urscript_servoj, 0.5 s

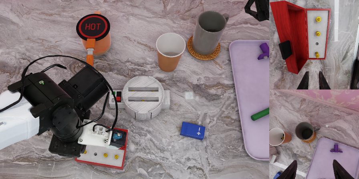R joints 1 101 105 -61 -10 -17, 438 -270 260, 52 18 -84, 33 -94 1, 64. L joints -42 82 57 -65 1 57, 170 147 102, 0 -1 -100, -99 16 -1, 18. Camera -5 1 723, 45 2 -89, 1 -100 -2
servoj([0.0261, 1.7647, 1.8251, -1.0667, -0.1745, -0.2922]) # right
rq_move(82) # right
servoj([-0.7341, 1.4254, 1.0004, -1.1325, 0.0183, 0.9963]) # left
rq_move(206) # left

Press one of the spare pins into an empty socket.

rq_move(81) # right
servoj([-0.7349, 1.4386, 0.9726, -1.1322, 0.0236, 0.9894]) # left
rq_move(207) # left
